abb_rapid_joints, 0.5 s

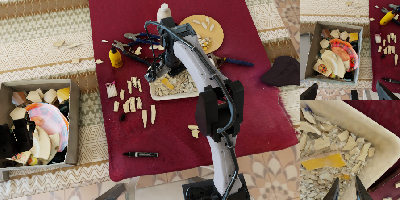R joints 9 141 125 -73 0 -105, 478 -156 33, 3 1 -100, 91 41 3, 25. L joints 13 77 99 -84 6 12, 273 281 315, 50 3 -87, 2 -100 -2, 92. Camera 153 -22 743, 30 -4 -95, -17 -98 -1
T_ROB_R: MoveAbsJ [8.9,140.9,124.8,-72.5,0.5,-105.0], vmax, fine, tool0;
T_ROB_R: g_MoveTo 25.0;
T_ROB_L: MoveAbsJ [13.4,76.5,99.3,-83.9,5.6,11.8], vmax, fine, tool0;
T_ROB_L: g_MoveTo 91.8;

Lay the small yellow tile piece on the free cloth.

T_ROB_R: MoveAbsJ [8.8,142.7,125.9,-73.4,0.6,-106.7], vmax, fine, tool0;
T_ROB_R: g_MoveTo 24.5;
